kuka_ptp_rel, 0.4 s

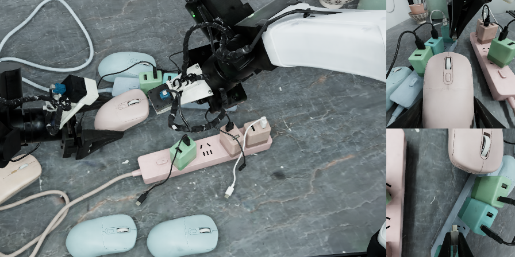R joints 34 101 65 -29 -10 -77, 319 -53 78, 24 37 -90, 87 33 37, 8. L joints -12 113 31 43 61 39, 302 93 47, 20 -93 -30, -98 -19 -6, 65. Camera -119 -12 724, 50 -4 -87, -9 -100 0

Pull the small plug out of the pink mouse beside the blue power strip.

R: PTP_REL {A1 0.06, A2 0.05, A3 0.26, A4 -0.50, A5 0.18, A6 -0.10}
R: GRIP(0.0)
L: PTP_REL {A1 0.16, A2 -0.05, A3 -0.11, A4 -0.10, A5 -0.04, A6 0.11}
L: GRIP(24.2)
